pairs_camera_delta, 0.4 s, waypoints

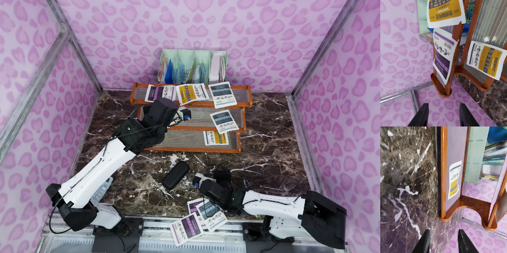R 127 187 909, 1 -45 89, 0 -89 -45, 34. L -121 -61 755, -12 -46 88, 7 88 47, 36. Camera 973, -1 -53 -85

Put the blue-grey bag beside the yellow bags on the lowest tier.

R: position x=+6 y=+126 z=-76 rotation rx=-2.8 ry=-8.2 rz=-16.6 grip=-1 | L: position x=+0 y=-1 z=+0 rotation rx=+0.1 ry=+0.1 rz=+0.0 grip=-1
